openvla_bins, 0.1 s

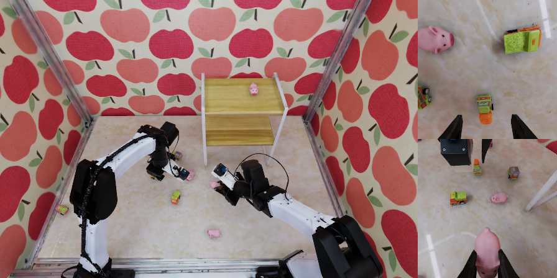R 36 177 851, -70 6 71, 49 -68 54, 23. L -181 138 920, -2 60 80, -45 71 -55, 56. Camera 890, 0 -63 -78

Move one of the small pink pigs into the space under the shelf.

132 123 124 128 131 132 53 134 132 125 129 131 134 168
